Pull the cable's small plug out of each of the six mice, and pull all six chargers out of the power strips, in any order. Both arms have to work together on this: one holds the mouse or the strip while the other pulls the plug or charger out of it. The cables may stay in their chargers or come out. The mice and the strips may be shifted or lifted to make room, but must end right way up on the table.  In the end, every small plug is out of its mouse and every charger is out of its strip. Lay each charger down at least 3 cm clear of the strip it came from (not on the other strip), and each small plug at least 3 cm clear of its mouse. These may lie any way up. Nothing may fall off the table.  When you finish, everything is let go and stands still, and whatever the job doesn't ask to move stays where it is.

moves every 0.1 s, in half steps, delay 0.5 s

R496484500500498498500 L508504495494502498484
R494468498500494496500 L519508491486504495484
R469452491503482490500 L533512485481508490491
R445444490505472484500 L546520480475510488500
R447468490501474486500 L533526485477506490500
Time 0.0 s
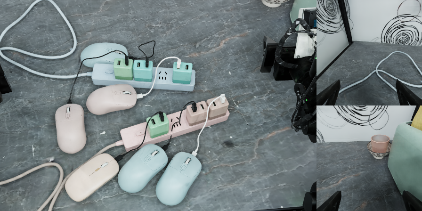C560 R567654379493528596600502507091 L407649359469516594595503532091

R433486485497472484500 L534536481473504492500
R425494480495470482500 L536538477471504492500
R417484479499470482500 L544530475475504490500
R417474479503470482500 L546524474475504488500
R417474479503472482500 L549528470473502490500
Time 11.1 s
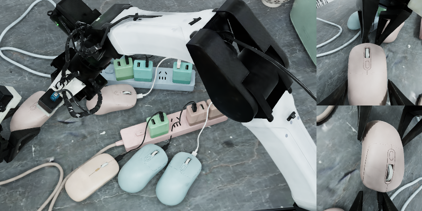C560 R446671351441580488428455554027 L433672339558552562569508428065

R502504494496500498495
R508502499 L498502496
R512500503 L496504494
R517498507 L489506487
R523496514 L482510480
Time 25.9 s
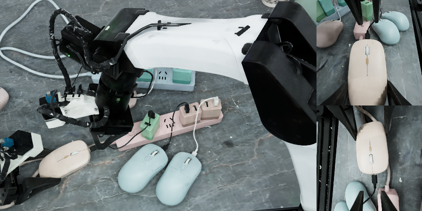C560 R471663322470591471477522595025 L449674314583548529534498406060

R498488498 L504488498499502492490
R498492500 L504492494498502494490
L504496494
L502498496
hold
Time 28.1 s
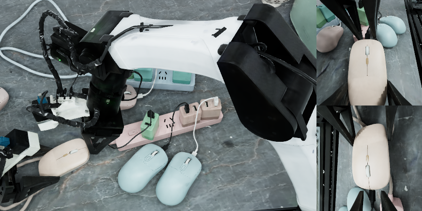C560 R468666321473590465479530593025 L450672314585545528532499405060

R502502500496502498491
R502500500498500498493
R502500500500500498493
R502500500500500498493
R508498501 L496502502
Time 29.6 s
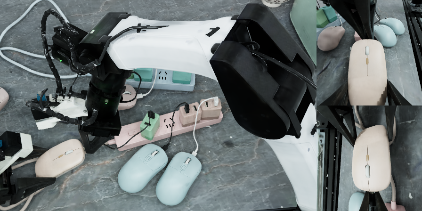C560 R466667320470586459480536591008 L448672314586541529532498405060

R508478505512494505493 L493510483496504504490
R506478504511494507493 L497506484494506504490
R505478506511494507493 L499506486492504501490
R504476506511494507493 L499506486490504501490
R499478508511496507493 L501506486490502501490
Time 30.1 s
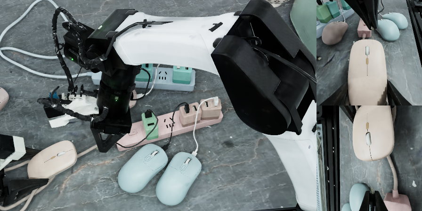C560 R472668321476587457485541590007 L443674314585543531534501406060

R500488506508498505493 L501506486490502501490
L501506488490502501490
R498506502 L501504490492502499490
R496506502 L500504494
R496504502 L500502494
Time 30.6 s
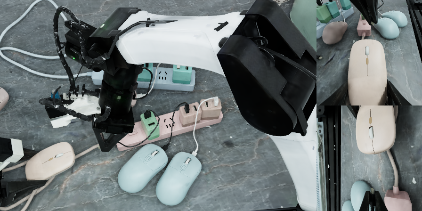C560 R473666321475588459483538591007 L443675313585543530532503405060

R498504502 L500502496
R498504500
R500504500
R500504500
R500504500
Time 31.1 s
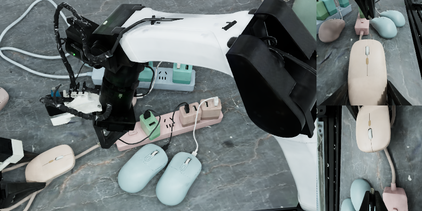C560 R473665322474588461482535592007 L443675312585544528532499405060

R500504498
R496518496500500494493 L480504502497492508490
R495530494503500490493 L459508507493484513490
R493548491505500482493 L436506523490478521490
R489558487506500476493 L427500538492476525490
R489550487508500479493 L437496539494480522490
R489538493508502481493 L437494539490478519490
R492530495507502483493 L430496545486474521490
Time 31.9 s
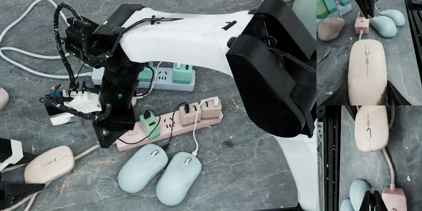C560 R473665322474589461482535592007 L441676312584546529534497406060

R492522499507504485493 L436496543488478521490
R498516496503502488493 L440500541488474523490
R502510494501502490493 L445508538488470525490
R500504494501502492493 L455516533490474523490
R500502494498502494493 L463524531496478520490
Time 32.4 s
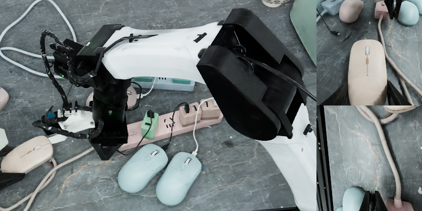C560 R472675320485592464484534593007 L429676317572559536547497412060

R500490496500502496519 L476520526501486514490
R502478496500500496519 L480514520505492512490
R502458498504496502515 L485512517507496513490
R502440502507492509500 L485512515507498515490
R504426502513486517500 L487494515507500513514
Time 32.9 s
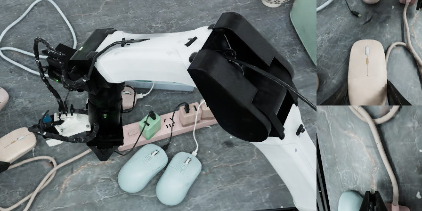C560 R471677320488594467485532594007 L420678322559571539559494420060

R504412502520480528500 L487476513507500513513
R514414497524476532500 L505444510505500506512
R525428494525472534500 L521420510
R514456497520478526500 L521432510
R518468497518478526500 L544452502498496494500
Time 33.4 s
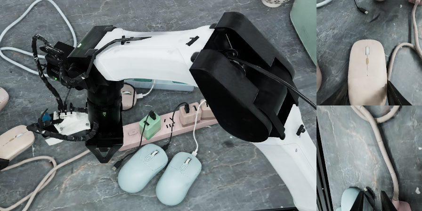C560 R472674320489594467485531594025 L419679323556573540563494423060

R526474498518480526500 L565470493493494489500
R536472497518480526500 L577472494495494492500
R546464504522478530500 L579478492495492490500
R551462516525478536500 L579486496495490490500
R547472518522482532500 L562492503495488490500
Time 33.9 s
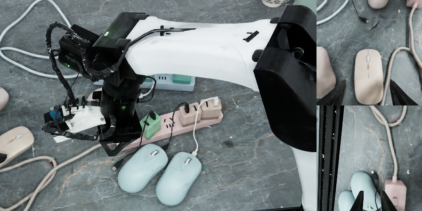C560 R476662319479594475470518594025 L420671324551575542562502421072

R546474522522480532500 L561490509499486492500
R542476523521476536500 L567488515501486492500
R535480517518480530500 L557486517505488492500
R533480517518478532500 L559486521505486492500
R531482519519476534500 L564486523507484493500
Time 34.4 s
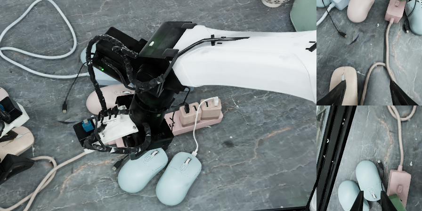C560 R488659316471593480458506591025 L436668319555576535558496419072

R525488512514478529500 L561484521509488493500
R525490518516480529500 L564482523509486489500
R517492517516478531500 L570480528509482489500
R515494513514480529500 L574480524509488489500
R513494515514482527500 L580478523509488487500
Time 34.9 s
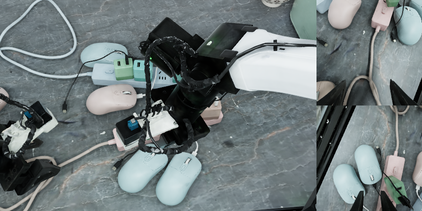C560 R499657320459590487451491586025 L449669316555578531558491419072

R507492513516480527500 L584474525509484485500
R509494513516482527500 L599466522511486483500
R505492510514482527500 L601454522515482483500
R499490508514484525500 L594446528519478484500
R496488506512484523500 L584444527522476482500
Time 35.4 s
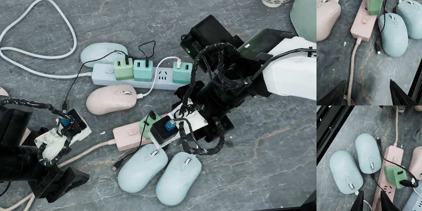C560 R507659324450586489446479581025 L462671313554579528557490419072

R494488504510486521500 L570448528519476484500
R494488504509488519500 L558458527517476485500
R494490502509490517500 L554464528515478485500
R496490500507492515500 L550466526515480485500
R496490500505494514500 L548468526513482483500
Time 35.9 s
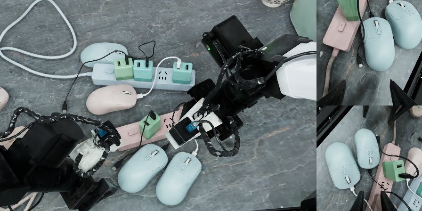C560 R510661326443581490443469576025 L475673309550582528559491419072

R496490502505494514500 L550464524513486483500
R496490502505496514500 L550464522513486483500
R498490500505494512500 L553466520513488483500
R496490500505496512500 L549464520514490481500
R496488500503496510500 L540464521512490481500
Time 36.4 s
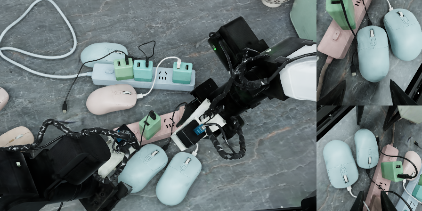C560 R510661327439579490441463572025 L480674309545582536565497424072

R496488500503498510500 L536460521510492481500
R496488500503498510500 L537462519510494481500
R496490498501498508500 L537462517508496481500
R496494498 L537464515508498481500
L533468515507498483500
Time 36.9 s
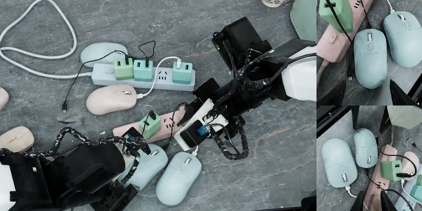C560 R510661327437577490441460570025 L483675309541582540569501427072

L523476510505498486500
L512486505503500492500
L506494502
hold
hold
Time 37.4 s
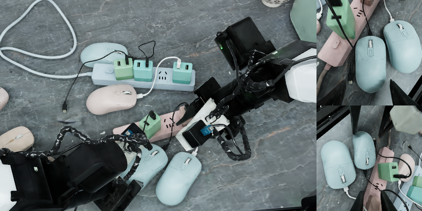C560 R510660327434575490441457569025 L485672311544579543570500429072

hold
hold
R502502500502500498500 L502522500
R502502502 L504546502500500500500
R502504502504500496500 L502560500
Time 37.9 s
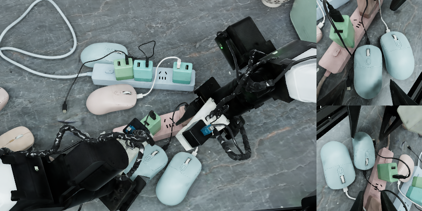C560 R510659327434574490442457569025 L488670312547576545571498429072

R502504502 L492568497
R502504502 L492544497
R502502502 L496522498
L496512498
L490514495
L486518495
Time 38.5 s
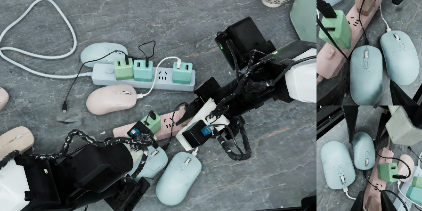C560 R510660327434574490442457569025 L489675312547576545571498429072

L483520493
L485520493498500506460
L488516495498500506460
L492510497498500504460
L492510497498500504460
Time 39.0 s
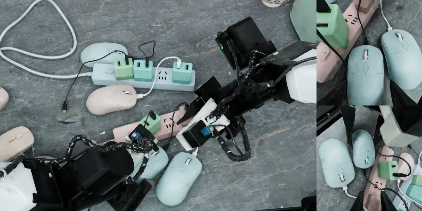C560 R510660328435575492442456568025 L490677313549574546571497429072

L492510495498500504460
L492498495502504502490
L492486495506510498490
L489474491517514491490
L491462487523520486490
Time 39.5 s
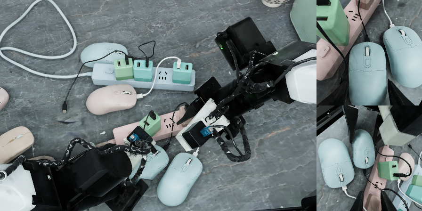C560 R510660327435576492441456568025 L489678313549574546571497429065

L501446490527514484490
L514432495526508482490
L526430502524502482490
L527436518517502485490
L522448526511504489490
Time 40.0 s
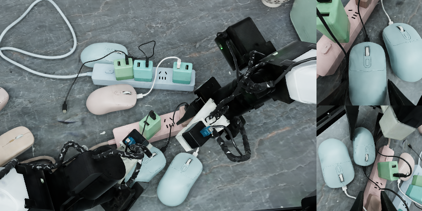C560 R510660327435576492441456568025 L487678311551573546568499427065

L524450530509506491490
L532444529507508489490
L538438525507510487490
L540438523507512485490
L536440523507512485490
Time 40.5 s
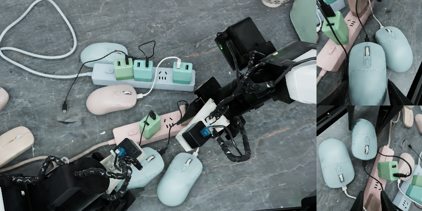C560 R510660327435576492441456568025 L486673309556567549564503423065

L536442521507510485490
L535444517507508485490
L533446515509506485490
L531448515509504485490
L529448516509504485490
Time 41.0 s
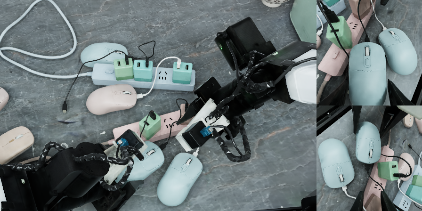C560 R510660327435576492441456568025 L486672312556569546561503421065

L529448516509502485490
L525452516509502485490
L517468509507500491490
L508486505
L504494504
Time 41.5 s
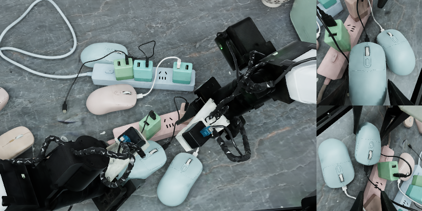C560 R510660327435576492441456568025 L487671312558569544559503419065

L504496502
L504496502
L504496502
L502496502
hold
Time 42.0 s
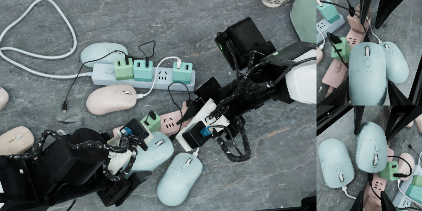C560 R510660327435576492441456568025 L490666314562564545558502418065

hold
hold
hold
hold
hold
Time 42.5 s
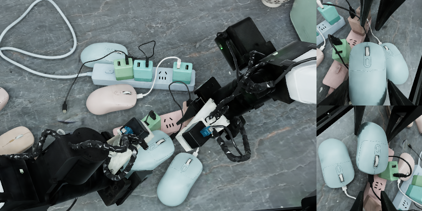C560 R510660327435576492441456568025 L491665314562563546558502419065

R488516499509504493500
R476532496517508483500
R474540500517508483500
R479540514513512487500
R490526529511514493500
R496522522507512493500
R501516514504508494500 L504498500
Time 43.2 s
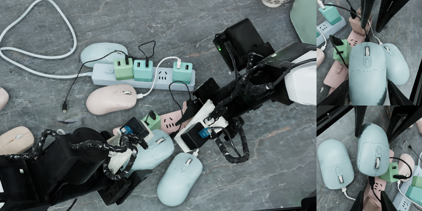C560 R509661326436576492440456567025 L491665315562563547558502419065

R503512510502506496500 L504498500
R503510508 L504498500
R503510508
R504510506500502496475
R504508504500502496475
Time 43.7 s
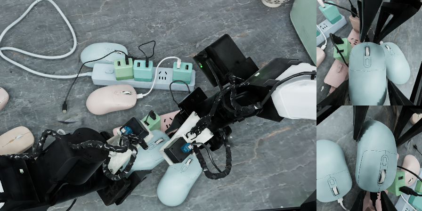C560 R505665326440580499439455566025 L490665315561564547559503419065

R504506502500502496491
R504504502500502496492
R504504502500502498492
R510504505 L498498498
R513502507 L494498496
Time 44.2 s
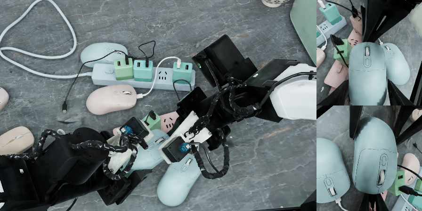C560 R505666327440580500440455566009 L490665315561564547559503419065

R519500512 L487500489
R525500516 L479502484
R525500516 L477504482
R529504516503500492492 L474510478
R530506523505504488492 L472516478
R534510525507506487492 L468520475
R538512529507508485492 L466522475498500506490
R542516531507510483492 L464526473495500508490
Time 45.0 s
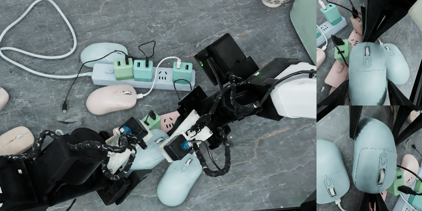C560 R504665327437578498441454566009 L490664314562563547559503419065

R545518534508512481492 L466528475495500510490
R540516527507512483492 L470530479495500510490
R513502507504500494492 L471536484493500513490
R504496502 L469542485493498515490
R500494500 L469542485493498515490
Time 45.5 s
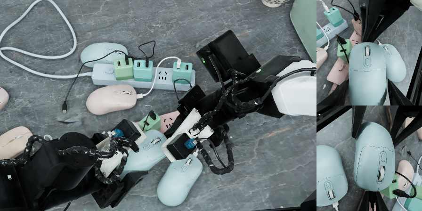C560 R504663326434575495440452564009 L488663313564560548559502419065

R500492498 L469540485493498515490
R498492498 L473536488493498513490
R498492500 L483522493495498510490
R496490502 L490512497
R496490502 L496504500
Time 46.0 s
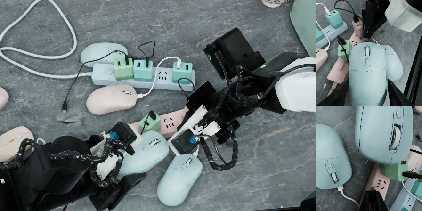C560 R510667330442581501441457568009 L488662312566558548558501419065

R494490502
R494490502
R494490502
R496492502
R496496502
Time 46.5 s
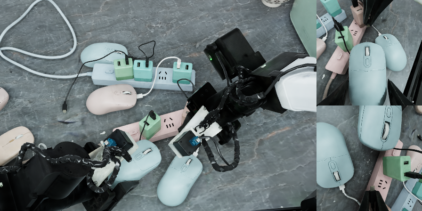C560 R510667330442582500439457567009 L484666310562564546558502419065

hold
hold
hold
hold
R516506495504502496492 L483504493498512502490
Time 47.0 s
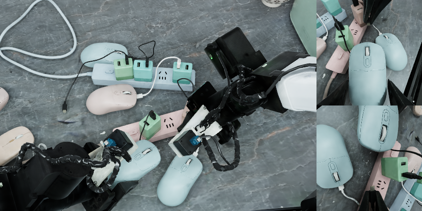C560 R510666330441581500439456566009 L484666310562564546559502419065

R533512489507504491492 L465508483496522506490
R558526483515508485492 L440520477491534509490
R580544478520514480492 L428532470489542513490
R576550482520514478492 L439538465487542515490
R566552503518514473492 L442544445487552515490
R558556523517512469492 L441542433487558513490
R552554524512512471492 L449536436489552509490
R550554528509510469492 L457536432489558507490
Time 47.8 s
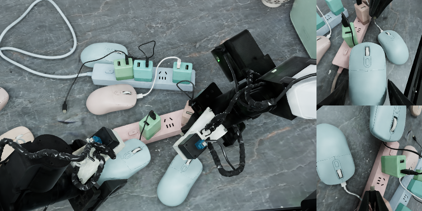C560 R513665328441581505440453565009 L478666311564563543555502417065

R546548530507510468492 L468536429489566507490
R536538523504508474492 L477540440488558503490
R527524516505506482492 L496532450490550499490
R517512511505504488492 L513508465497538492490
R515510507503504490492 L512498477501524492490
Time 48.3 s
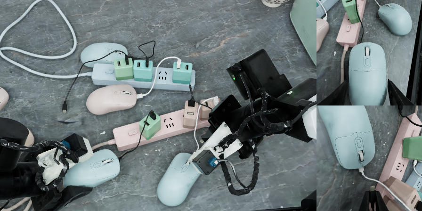C560 R522672329451586516439453564009 L464671308565569530539502408065

R518500505503504490518 L506498480498516494490
R518486503501504490518 L504500480494510496490
R520466500501502492514 L504484478492508497514
R518450495500502494500 L504464480492506497514
R521436490498500494500 L505432484490498497513
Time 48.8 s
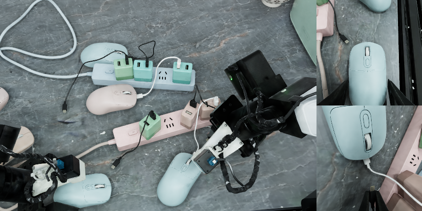C560 R525676331459589519437457565009 L459678302567573511516499401065

R524430482495500492500 L509404493492490495500
R528424478493500489500 L524410498488474497500
R528420472491500491500 L534430501480458500500
R529440464489498491500 L551470512476452502500
R525460460487494493500 L560496533478444504500
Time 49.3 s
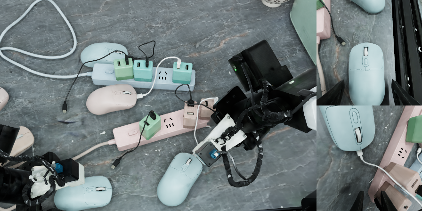C560 R526668333459589522438456565025 L460675301568573510513501401077

R519480457484492495500 L564500553486442501500
R510506457484490499500 L577494560496442496500
R499524460484488503500 L589480561505442490500
R495536461486488505500 L596474554507446487500
R493554459485486507500 L599470546509444485500
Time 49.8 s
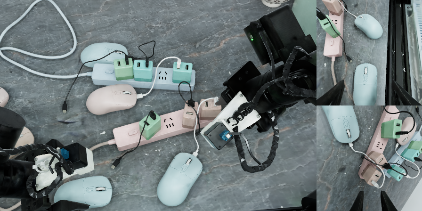C560 R528650333459588524438454563025 L468661300568572515522499403078

R491560463487486509500 L599470540511444483500
R488554469489488511500 L594474532509446485500
R486544477493490513500 L584478531509446487500
R487536483495492514500 L574480532509450487500
R489532483495492512500 L564484529509454489500
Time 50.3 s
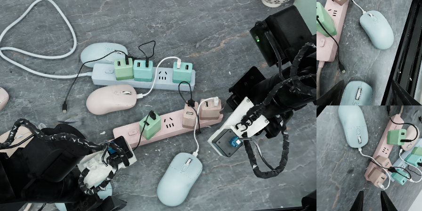C560 R529651327458589516435458563025 L481668303557578525545495411078

R491528485495494512500 L550488526509460491500
R493522487495494510500 L536488523507468493500
R495522486493496507500 L526494520506472495500
R495522486494496505500 L523498518504474496500
R495524482494496505500 L521504514504476498500
